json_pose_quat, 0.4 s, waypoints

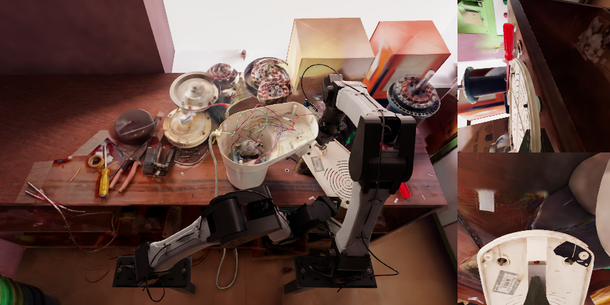R 395 -265 69, 1 -1 -100, 54 -84 2, 0. L 206 -300 17, 52 -79 -33, -21 26 -94, 10. Camera -93 20 858, 50 2 -87, 0 -100 -2
{"right": {"position": [0.395, -0.265, 0.069], "rotation": [0.008, 0.960, 0.280, 0.005], "gripper": 0.000}, "left": {"position": [0.206, -0.300, 0.017], "rotation": [0.156, -0.245, 0.779, -0.556], "gripper": 0.010}}

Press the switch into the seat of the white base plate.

{"right": {"position": [0.386, -0.265, 0.056], "rotation": [0.000, 0.960, 0.280, -0.015]}, "left": {"position": [0.206, -0.300, 0.019], "rotation": [0.164, -0.239, 0.779, -0.556], "gripper": 0.000}}
